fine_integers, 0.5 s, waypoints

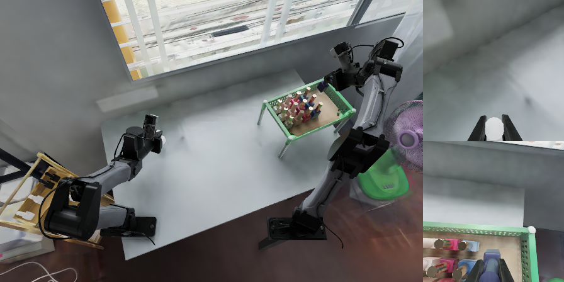R 489 -425 276, 64 33 -70, 48 -88 2, 17. L 350 222 103, 82 -27 -51, -31 -95 -1, 17. Camera -146 -3 962, 47 1 -88, 1 -100 -1
48866,-42472,27622,-26533,-6978,-11300,1709,35017,22187,10305,25682,-4157,14735,1704

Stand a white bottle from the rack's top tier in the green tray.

50394,-42089,20830,-27131,-6583,-10199,292,35420,18876,7843,25008,-5385,14384,144
